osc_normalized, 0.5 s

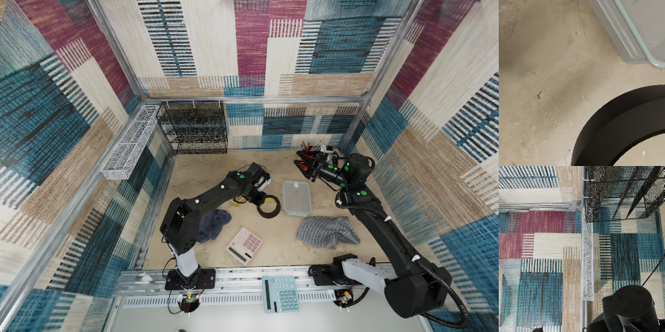R 327 -131 397, 61 79 -1, -2 0 -100, 44. L 289 3 139, 11 -41 -90, -66 -71 25, 18. Camera -113 56 901, 63 -1 -78, -2 -100 -1

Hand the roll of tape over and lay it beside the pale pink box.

[0.000, 0.000, 0.000, 0.000, 0.000, 0.000, 0.05, -0.041, 0.009, -0.346, 0.214, -0.092, -0.089, 1.00]
